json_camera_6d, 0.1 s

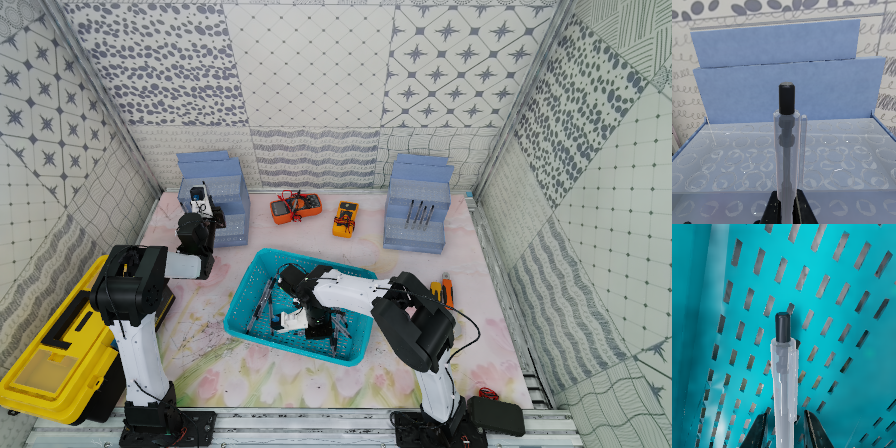R -46 284 888, -2 64 77, -9 -77 64, 22. L -382 -71 1001, -15 -75 64, 99 -7 14, 8. Camera 888, 1 -63 -78
{"right": {"position": [-0.046, 0.284, 0.888], "rotation": [-0.996, 0.055, -0.072, -0.088, -0.767, 0.636], "gripper": 0.022}, "left": {"position": [-0.382, -0.071, 1.001], "rotation": [0.062, -0.654, -0.754, 0.987, -0.073, 0.145], "gripper": 0.008}}

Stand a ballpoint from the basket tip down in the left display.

{"right": {"position": [-0.048, 0.283, 0.891], "rotation": [-0.996, 0.050, -0.076, -0.087, -0.773, 0.628], "gripper": 0.019}, "left": {"position": [-0.381, -0.053, 1.022], "rotation": [0.060, -0.662, -0.747, 0.987, -0.070, 0.142], "gripper": 0.000}}
